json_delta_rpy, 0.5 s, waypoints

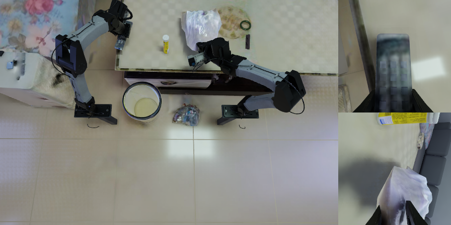R 310 -169 591, 72 48 -50, 40 30 87, 30. L 444 244 528, 44 -4 -89, -23 -97 -7, 46. Camera -222 -12 1409, 21 0 -98, 1 -100 0

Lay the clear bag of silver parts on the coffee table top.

{"right": {"position": {"x": 23.7, "y": 6.9, "z": -45.3}, "rotation": {"roll": 4.0, "pitch": 5.2, "yaw": 2.1}, "grip": 0.00}, "left": {"position": {"x": -6.8, "y": -67.8, "z": 13.2}, "rotation": {"roll": -2.8, "pitch": -3.6, "yaw": 1.2}, "grip": 0.00}}
